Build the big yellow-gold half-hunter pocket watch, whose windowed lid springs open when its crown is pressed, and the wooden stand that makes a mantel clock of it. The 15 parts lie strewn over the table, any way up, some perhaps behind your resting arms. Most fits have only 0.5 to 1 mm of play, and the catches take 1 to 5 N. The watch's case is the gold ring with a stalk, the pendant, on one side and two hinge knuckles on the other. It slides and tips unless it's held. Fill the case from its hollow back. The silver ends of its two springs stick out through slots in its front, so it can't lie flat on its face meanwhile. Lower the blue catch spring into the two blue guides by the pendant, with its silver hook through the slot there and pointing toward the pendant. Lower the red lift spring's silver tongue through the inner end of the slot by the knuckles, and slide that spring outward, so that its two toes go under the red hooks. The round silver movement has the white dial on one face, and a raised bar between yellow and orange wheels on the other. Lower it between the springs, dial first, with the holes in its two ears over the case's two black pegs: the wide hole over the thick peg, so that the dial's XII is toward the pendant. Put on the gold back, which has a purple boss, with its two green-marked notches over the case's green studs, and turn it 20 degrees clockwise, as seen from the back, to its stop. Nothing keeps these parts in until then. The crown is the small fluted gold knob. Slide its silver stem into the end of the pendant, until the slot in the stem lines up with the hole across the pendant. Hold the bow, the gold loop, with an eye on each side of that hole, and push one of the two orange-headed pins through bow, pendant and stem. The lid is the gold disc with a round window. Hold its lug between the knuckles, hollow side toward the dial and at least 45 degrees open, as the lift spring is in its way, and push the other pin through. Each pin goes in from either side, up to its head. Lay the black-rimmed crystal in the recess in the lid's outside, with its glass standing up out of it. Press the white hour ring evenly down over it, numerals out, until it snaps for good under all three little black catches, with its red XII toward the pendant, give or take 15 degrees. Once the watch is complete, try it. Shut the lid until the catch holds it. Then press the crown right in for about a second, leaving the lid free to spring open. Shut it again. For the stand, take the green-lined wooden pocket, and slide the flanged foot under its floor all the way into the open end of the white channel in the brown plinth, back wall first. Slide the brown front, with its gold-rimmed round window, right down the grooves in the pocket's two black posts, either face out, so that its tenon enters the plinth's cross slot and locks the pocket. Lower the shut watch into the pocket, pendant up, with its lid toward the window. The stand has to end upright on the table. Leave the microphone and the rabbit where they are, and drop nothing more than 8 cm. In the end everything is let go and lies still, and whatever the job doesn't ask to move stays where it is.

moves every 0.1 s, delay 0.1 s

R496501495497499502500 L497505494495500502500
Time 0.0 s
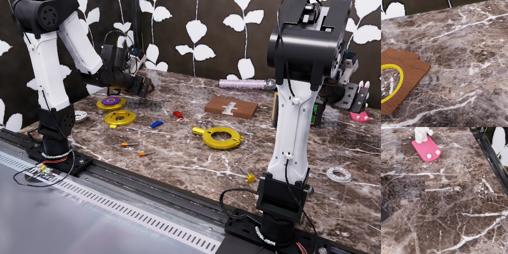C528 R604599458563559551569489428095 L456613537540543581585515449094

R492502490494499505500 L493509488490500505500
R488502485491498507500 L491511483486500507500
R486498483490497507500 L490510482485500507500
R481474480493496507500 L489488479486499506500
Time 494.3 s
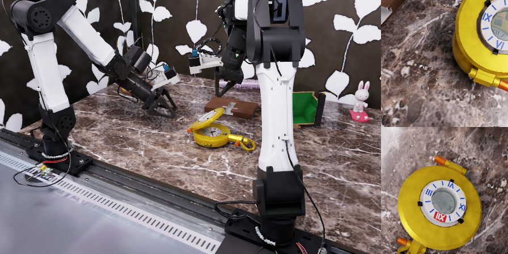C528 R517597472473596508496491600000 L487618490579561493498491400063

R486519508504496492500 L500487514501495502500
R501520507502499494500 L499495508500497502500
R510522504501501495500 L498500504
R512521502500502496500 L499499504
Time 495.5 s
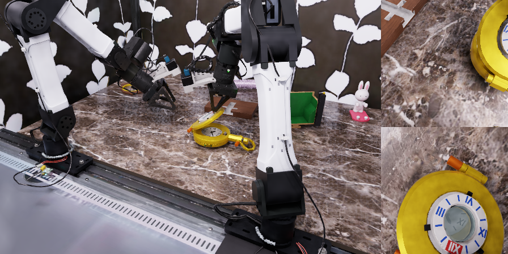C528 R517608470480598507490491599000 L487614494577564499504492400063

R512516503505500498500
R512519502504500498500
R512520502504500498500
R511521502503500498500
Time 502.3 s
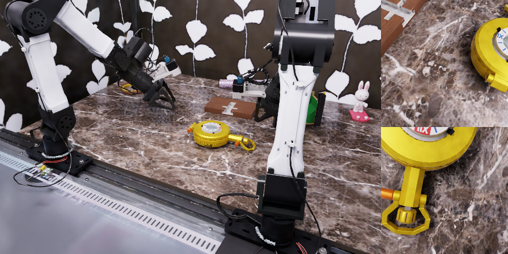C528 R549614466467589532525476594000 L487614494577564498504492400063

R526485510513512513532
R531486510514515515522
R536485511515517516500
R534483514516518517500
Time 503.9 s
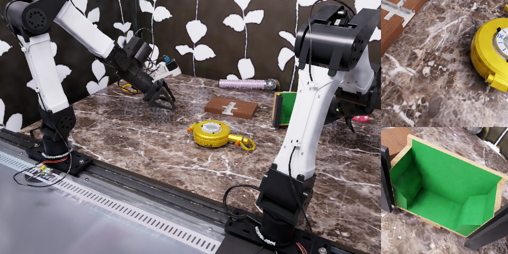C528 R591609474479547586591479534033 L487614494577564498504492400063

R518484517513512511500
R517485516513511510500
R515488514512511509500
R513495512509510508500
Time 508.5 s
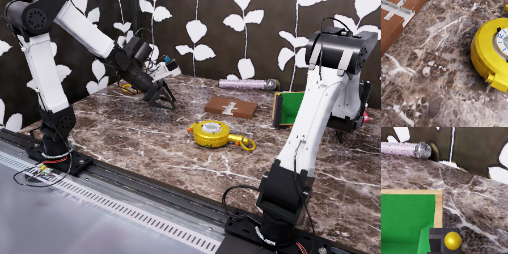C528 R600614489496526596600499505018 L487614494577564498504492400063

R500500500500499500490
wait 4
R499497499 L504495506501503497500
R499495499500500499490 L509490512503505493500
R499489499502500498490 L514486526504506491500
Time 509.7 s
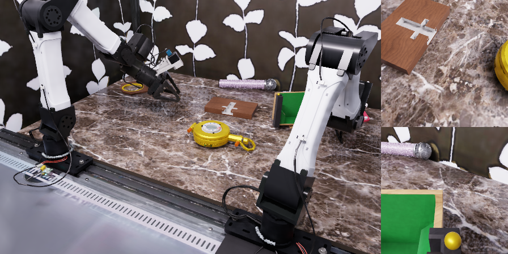C528 R600614489496526596600499505018 L491611506582557499502495400063

R498467502506512495490 L512487522503505493500
R498463502507515495490 L511488523503504493500
R487465501507517496490 L510489522503503494500
R476467500507518497490 L507492520503502496500
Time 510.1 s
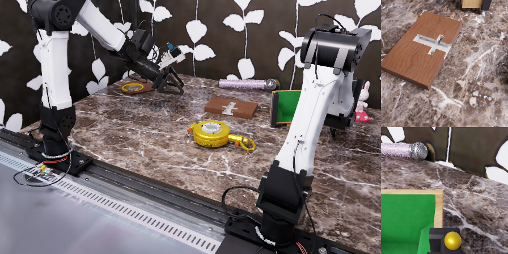C528 R598612490503528596600498497018 L494608514585553499501497400063

R469470499506517498490 L506494518502501497500
R467470500507518499490 L505496512502501498500
R471469499507519499490 L503497505
R474469497508520499490 L502498500
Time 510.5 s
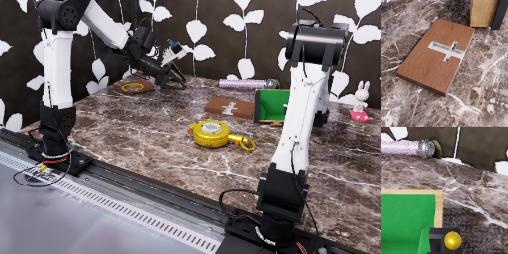C528 R583612491513531594599497487018 L495607520586551501501499400063

R473469497508520499490 L502498500
R466471498508518500490 L502498500
R461473499508516501490 L502498500
R459475498508515502490 L502498500
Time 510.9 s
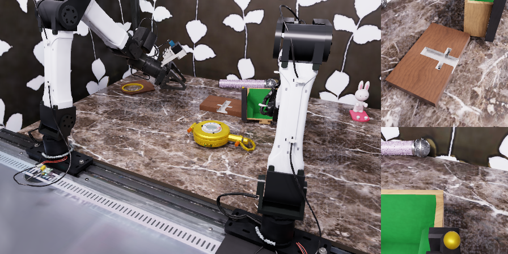C528 R573611491529532590596493472018 L495607520586551500501499400063

R459476497507515503490
R460478495507515503490
R461476498508511503490
R465474502509508503490
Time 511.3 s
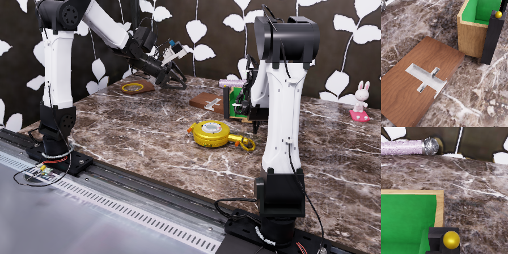C528 R558610491539533586592492462018 L496606520587550499500500400063

R471472505510505504490
R475471507511504504490
R482473507512503504490
R485477508512501504490
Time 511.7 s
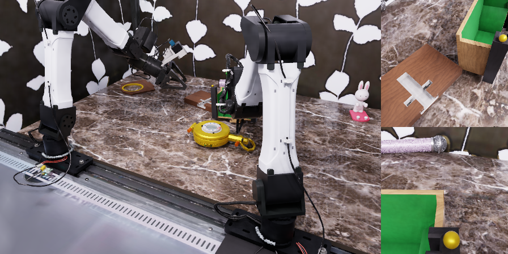C528 R549610491542533585591490459018 L496606520587550499500500400063

R487481508511500505490
R487483509511500505490
R486485510511499505490
R486486510511498504490
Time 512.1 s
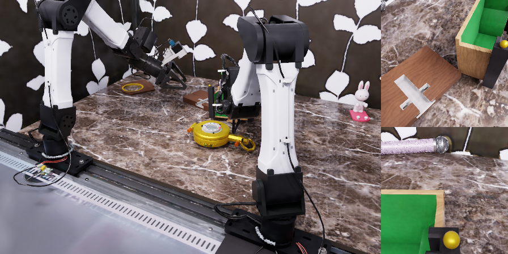C528 R546610491542532585590491458018 L496606520587550499500500400063

R486487509510498504490
R486487509510498504490
R486486509509498504490
R487486508509498504490
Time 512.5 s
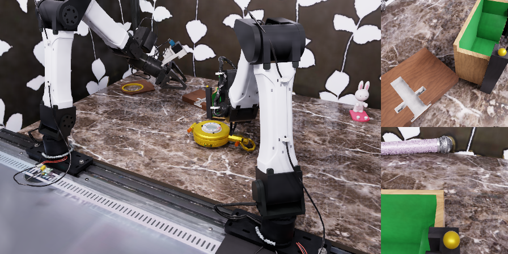C528 R545611492542531585591492459018 L496606520587550499500500400063

R489486507508498504490
R491486506508498504490
R491485506508498503490
R491486506508498503490
R491485506508498503490
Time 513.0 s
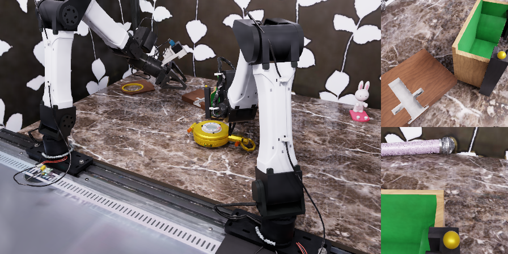C528 R544612492541531586591493459018 L496606520587550499500500400063

R492485505507498503490
R494485505507499503490
R496486504506500503490
R498487504506500503490
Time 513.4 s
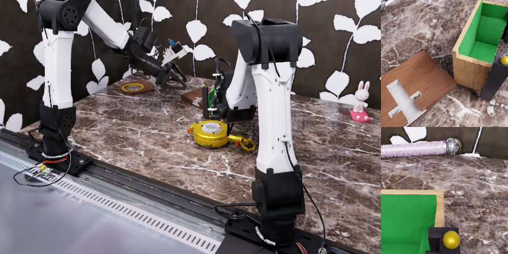C528 R542611493539530587592494461018 L496606520587550499500500400063

R500488504505500502490
R501489503505501502490
R502490502504501501490
R503491502503501501490
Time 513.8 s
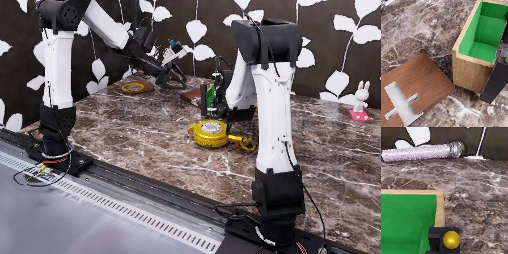C528 R541610493538528588592497462018 L496606520587550499500500400063

R504494500
R506503496497502498490
R506508493495503497490
R506508493495503497490
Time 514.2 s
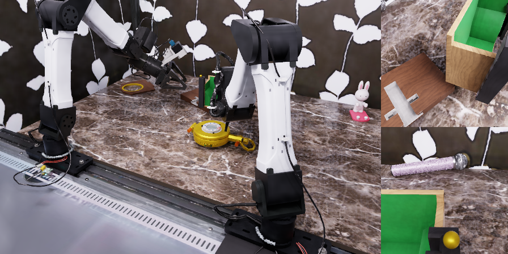C528 R540606496536523590593502463018 L496606520587550499500500400063

R507508494495503497490
R506508494495502497490
R504507495496501498490
R503506496497501498490
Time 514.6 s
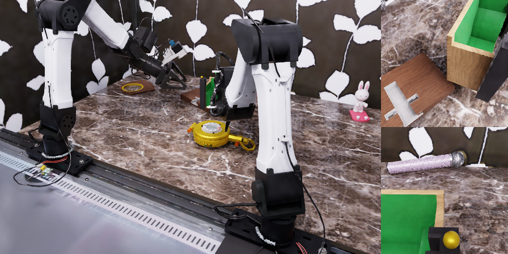C528 R541607495537525589592500461018 L496606520587550499500500400063

R503504497
R502503498
R501502499
hold
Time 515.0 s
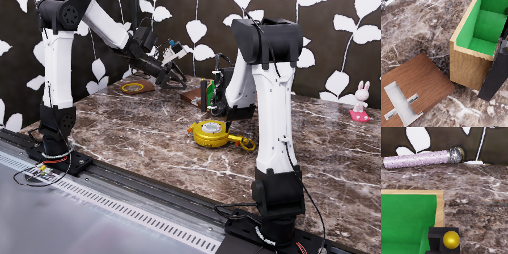C528 R541608494538527588592498461018 L496606520587550499500500400063

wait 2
R500499497499500500490 L495497504503500495500
R499498493497501500490 L489495509506500490500
R498498490495504501490 L477502510506498488500
R497498488494507503490 L468510506505497489500
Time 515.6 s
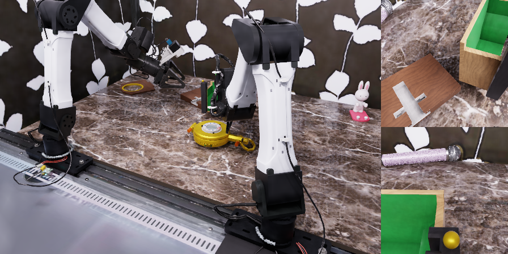C528 R542608493539528588592496460018 L493606523589546502502502400064

R494501489494508504490 L469511502504498491500
R489504493492511505490 L470509502504498490500
R486504497492514506490 L470508503505498490500
R485501500493515506490 L470511501504499491500
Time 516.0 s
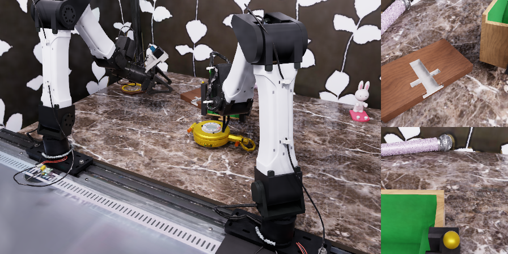C528 R540608489545535582589495454018 L482611526591540509509503400064

R481500502494517505490 L468513501504498491500
R479503503493519503490 L468512501504498491500
R479507504492519502490 L470511499504499492500
R475511504493520498490 L474512498501498494500
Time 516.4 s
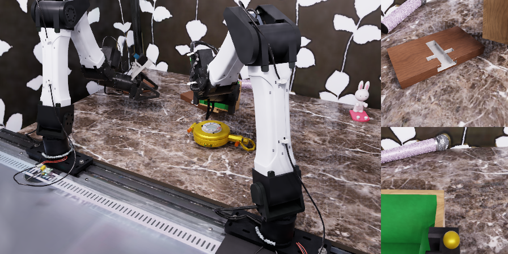C528 R532603493552539576582501443018 L470617529593534516516502401064

R474512503493521495490 L479514496499498496500
R477511501494519492490 L483515494497498498500
R476507502496517490490 L491510492
R477504502498515487490 L497504492
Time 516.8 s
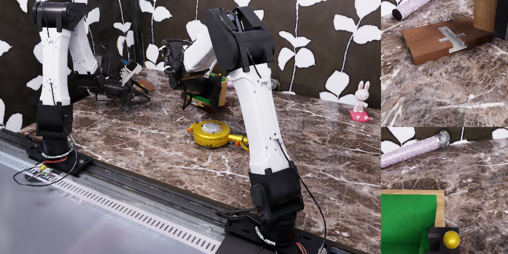C528 R520602499562541567573501432018 L462622530593532520522499402064

R475500506500515484490 L501501491
R484503500499511485490 L501501491
R484506501500508487490 L501501491
R484508503501506488490 L501501491
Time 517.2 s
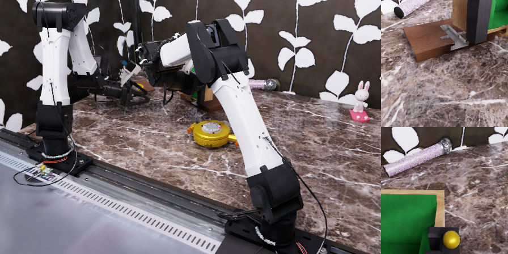C528 R509601504570535562566500425018 L461622530593531520522499402064

R480506512504505490490 L501501493
R481508509503503491490 L501500496
R486512506502502492490 L501499498
R492513505502502493490
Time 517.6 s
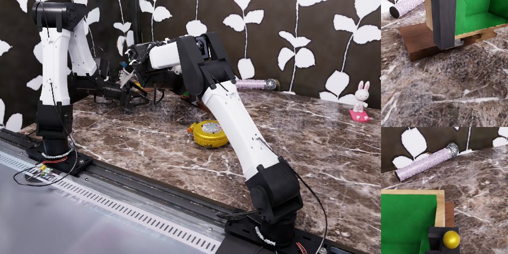C528 R502601509572531563565504424018 L461622528593531519521498402064

R495513508503502494490
R497511505502502494490
R501512503500503493490
R505512500499503493490
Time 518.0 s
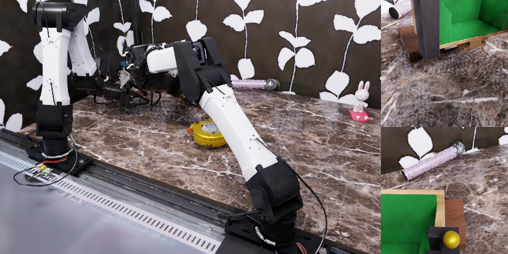C528 R500603512571529564565508424018 L461622528593531519520499402064

R508514499498503492490
R510516498497503491490
R511519497496503491490
R512518497496503491490
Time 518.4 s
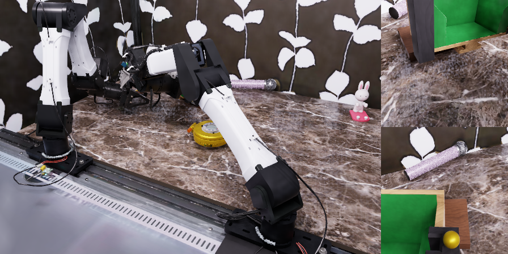C528 R500604513571529565565508425018 L461622528593531519520499402064

R512515497496504492490
R511512496497504492490
R510510496497504492490
R509510496497503492490
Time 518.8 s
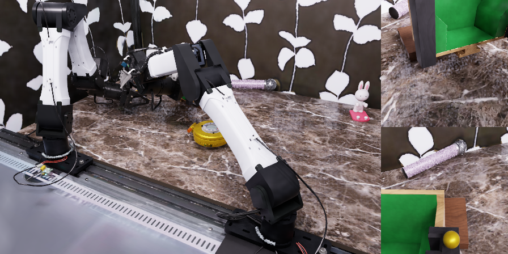C528 R500606513571529564565507425018 L461622528593531519520499402064

R508510496497503492490
R508510496497503492490
R508510496497503493490
R506510497497503495490
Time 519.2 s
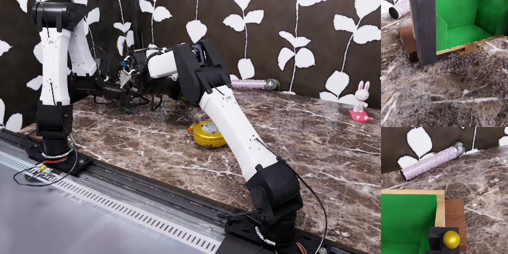C528 R501606512573527563564506424018 L461622528593531519520499402064

R504508497497502496490
R502503499
R500495500
R499491501503500502490
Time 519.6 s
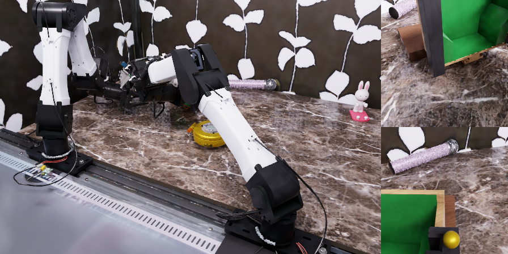C528 R503611511575526561563497423018 L461622528593531519520499402064

R498491502503500502490
R498492502503500502490
R498492502502500502490
R499494501
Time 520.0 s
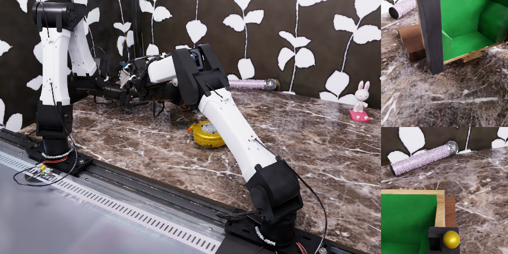C528 R503610512575525561563499422018 L461622528593531519520499402064

R499497500
hold
hold
R500500501501499501490
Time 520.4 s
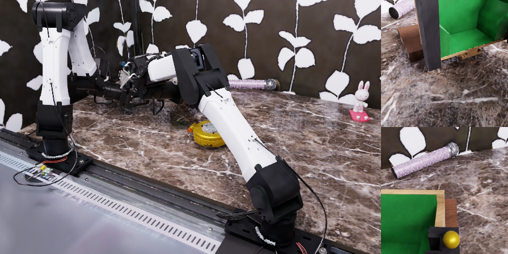C528 R503609512575525561563500422018 L461622528593531519520499402064

R499501503
R501503503
R503504502
R504507501
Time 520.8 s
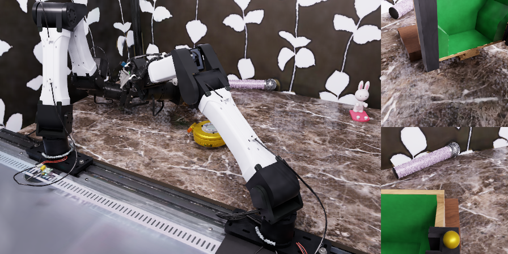C528 R502609512575525562563502422018 L461622528593531519520499402064

R505505501499500499490
R503499502
R501497502
R500497501
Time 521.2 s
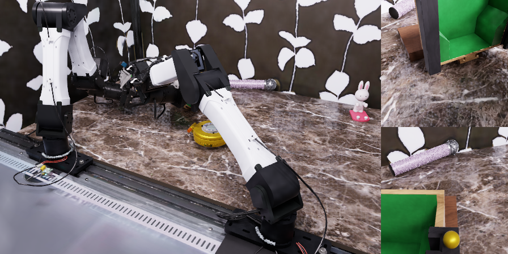C528 R504612512575525561563501422018 L461622528593531519520499402064

R500497501
R500497501
R500497501
R500497501
R501498501
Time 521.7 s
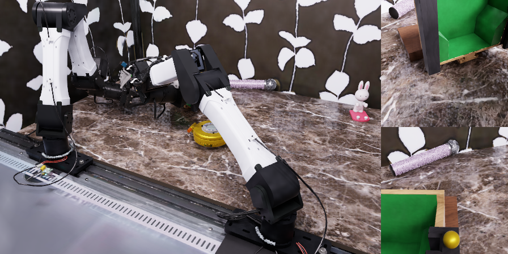C528 R503612512575525561563501422018 L461622528593531519520498402064

R501498500
R501498500
hold
hold
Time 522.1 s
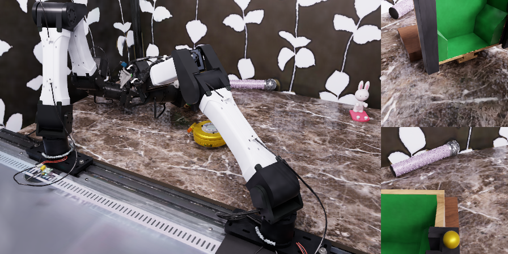C528 R504611513575524561563501422018 L461622528593531519520499402064

hold
hold
hold
hold
hold
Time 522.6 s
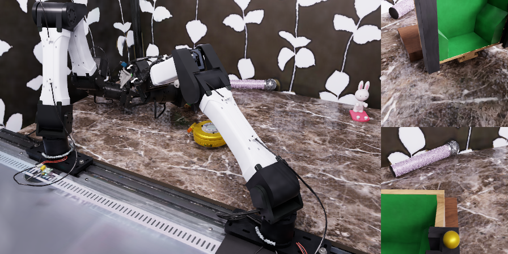C528 R504611513575524561563501422018 L461622528593531519520499402064

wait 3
R500502500
R500502501
R500504501
R501505501
R501506502
R501507502
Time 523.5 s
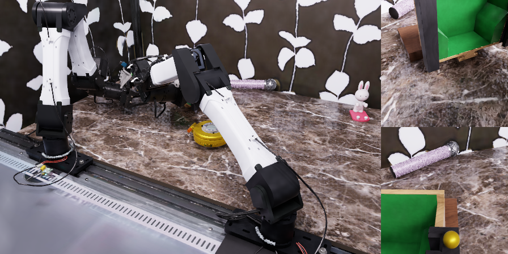C528 R504611513575524561563501422018 L461622528593531519520499402064

R502506503
R502506503
R503506502
R503505503
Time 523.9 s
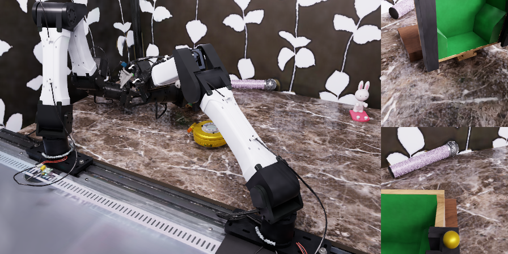C528 R505612513575524561563501422018 L461622528593531519520499402064

R502504503
R502503504
R503503506
R503503506
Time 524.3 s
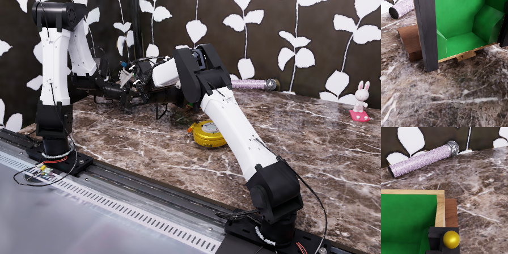C528 R505612513575524561563501422018 L461622528593531519520499402064

R504503506500500500490
R505503506
R506504506
R506504505
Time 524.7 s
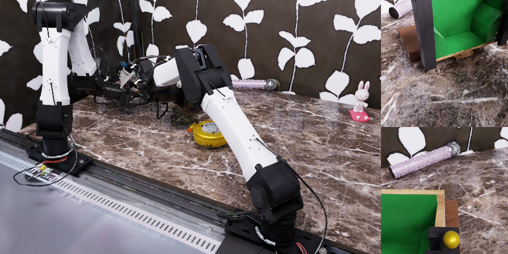C528 R506612514575524562563500423018 L461622528593531519520499402064

R507504505
R507504505
R507504505
R507503504
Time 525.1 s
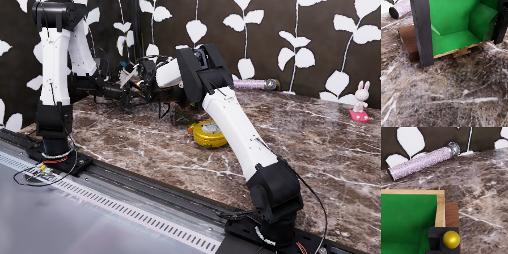C528 R507612516575524561563501422018 L461622528593531519520499402064

R506503503
R504503502
R503503502
R503503502
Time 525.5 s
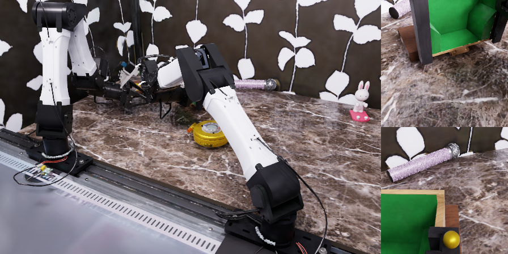C528 R508612516575523562563502422018 L461622528593531519520499402064

R503503502
R503503502
R503503501
R502503501
R502503501
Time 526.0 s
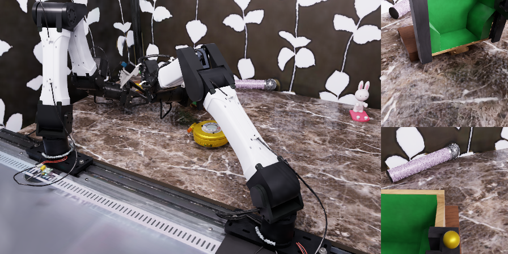C528 R508612516575523562563502422018 L461622528593531519520499402064

R501503500
R501503500
R501503500
R501503500
R501503500
R500502500
R500502500
R500502500
R501502500
R501502500
R500502500
R500502500
R500502500
R500502500
R500502500
R500502500
R500502500500500500514
R500502500500500500514
R500502500500500500511
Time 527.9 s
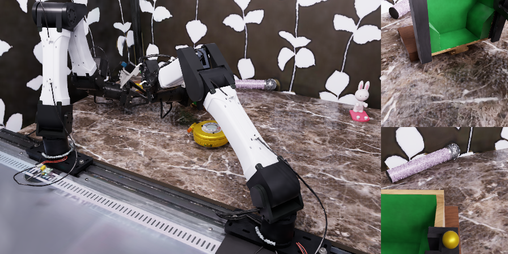C528 R509612517576523561563501422024 L461622528593531519520499402064

R495501500
R490501499
R492501499
R493501499
R493501499
R494501499
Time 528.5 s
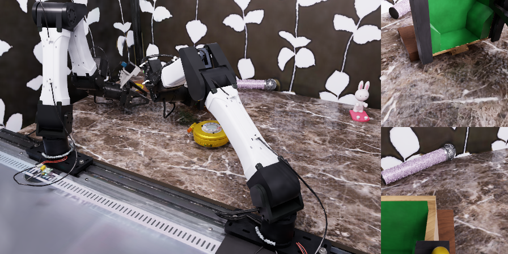C528 R511613517576524560562500421030 L461622528593531519520499402064

R496501500
R498501500
hold
hold
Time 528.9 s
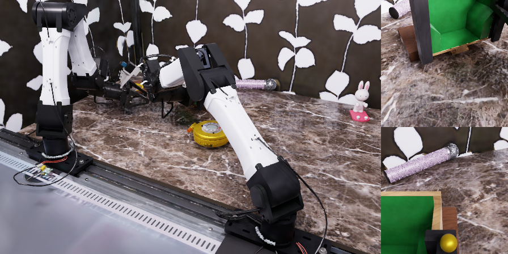C528 R510612517576524561563501422030 L461622528593531519520499402064

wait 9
R499501499
R496500497499499499500
R492499494499498499500
R487498491498497499500
R483496487498496499500
R481490486499495499500
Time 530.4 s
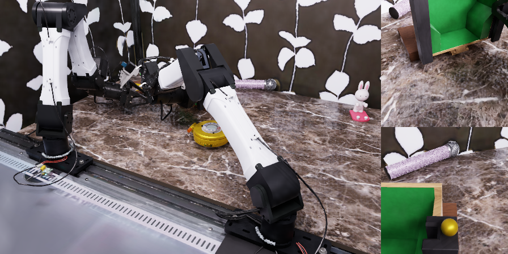C528 R508614516575524562564500423030 L461622528593531519520499402064

R482483492501492500500 L502501505500495502500
R484471501505490503500 L504501511499489504500
R483461510508487506500 L505501516499485505500
R482456516510486507500 L506499520499482505500
